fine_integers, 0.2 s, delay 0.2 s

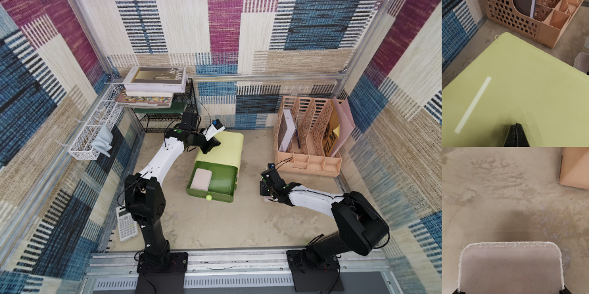R 316 -176 48, 59 -2 -81, 0 -100 2, 62. L 441 71 240, 33 -71 -62, -91 -41 -1, 0. Camera -115 54 906, 63 0 -78, -2 -100 -2
31644,-17634,4802,29662,69,9651,6247,44071,7099,24010,20702,-13488,10151,0

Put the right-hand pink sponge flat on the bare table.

31498,-17790,1643,29598,-108,9779,6200,43985,7296,22844,21126,-13377,9716,0
